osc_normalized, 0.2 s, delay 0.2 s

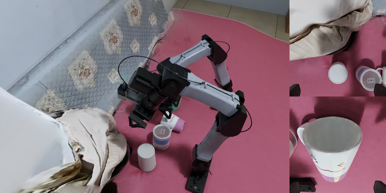R 208 41 131, -28 9 -95, -8 -99 -7, 91. L 275 301 357, 46 1 -89, 2 -100 0, 92. Camera 31 801 1047, 27 -63 -73, -92 -40 0

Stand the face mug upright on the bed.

[-0.023, 0.004, -0.069, -0.001, 0.008, 0.002, -1.00, 0.000, 0.000, 0.000, 0.000, 0.000, 0.000, -1.00]
